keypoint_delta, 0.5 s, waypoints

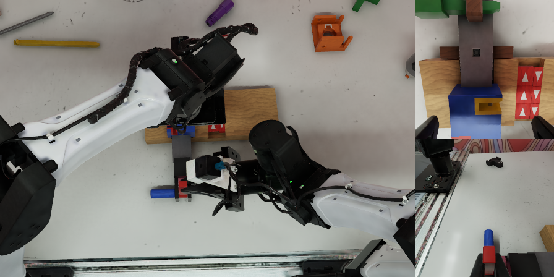R -3 771 162, -91 40 -5, -5 1 100, 10. L -11 777 303, 2 97 25, 100 -3 6, 91. Camera 854, 4 95 31, 100 -4 0

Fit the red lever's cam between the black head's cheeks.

R500500500499500510501500490 L499505500496504499487497497
